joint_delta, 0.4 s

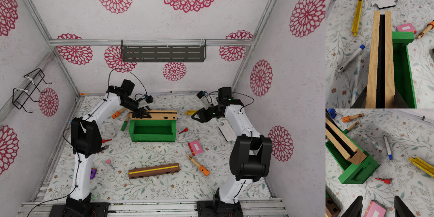R joints -5 101 84 -48 -40 -33, 412 -233 186, 38 61 -70, 67 -70 -25, 48. L joints -19 133 123 -62 46 65, 442 21 162, -2 -75 -66, -100 4 0, 34. Camera -117 -51 881, 64 0 -77, -1 -100 -1

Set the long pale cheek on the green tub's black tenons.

R500500500500500500501 L505501506490501506466
